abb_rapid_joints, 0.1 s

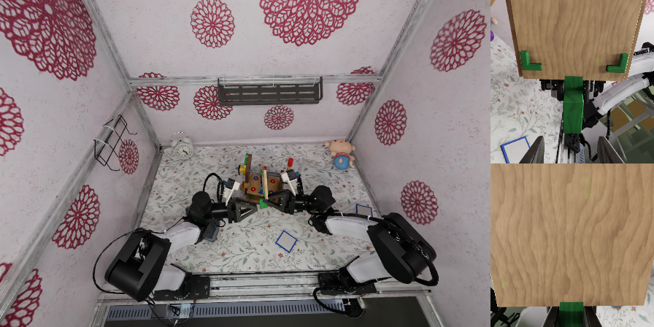R joints 29 84 28 65 -56 52, 233 -14 251, 8 99 8, 73 0 -69, 16. L joints -26 80 24 58 62 -47, 213 35 229, 3 -100 2, -72 0 70, 43. Camera -133 65 891, 64 -1 -77, -3 -100 -1
T_ROB_R: MoveAbsJ [29.0,84.0,28.5,64.5,-55.8,51.9], vmax, fine, tool0;
T_ROB_R: g_MoveTo 16.0;
T_ROB_L: MoveAbsJ [-26.0,79.7,23.5,58.5,61.9,-46.9], vmax, fine, tool0;
T_ROB_L: g_MoveTo 42.7;

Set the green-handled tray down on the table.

T_ROB_R: g_MoveTo 0.0;
T_ROB_L: MoveAbsJ [-28.1,79.7,25.2,56.5,59.2,-45.7], vmax, fine, tool0;
T_ROB_L: g_MoveTo 42.9;
